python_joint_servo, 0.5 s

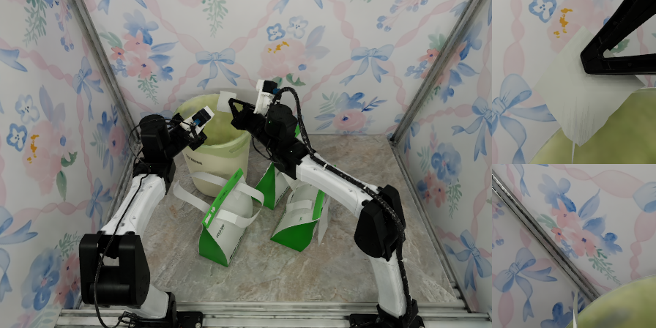R joints 42 123 114 16 0 38, 494 129 401, 75 65 11, 57 -54 -62, 0. L joints -1 85 68 17 34 39, 464 204 376, 82 -57 0, -45 -65 -62, 1. Camera -143 84 899, 64 1 -77, 1 -100 0
right.servo_j([0.733, 2.146, 1.986, 0.278, 0.004, 0.667])
right.gripper.move(0.000)
left.servo_j([-0.012, 1.483, 1.184, 0.298, 0.586, 0.673])
left.gripper.move(0.001)

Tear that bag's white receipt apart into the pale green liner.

right.servo_j([0.723, 2.152, 1.972, 0.242, -0.004, 0.336])
left.servo_j([0.006, 1.481, 1.190, 0.311, 0.507, 0.346])
left.gripper.move(0.000)
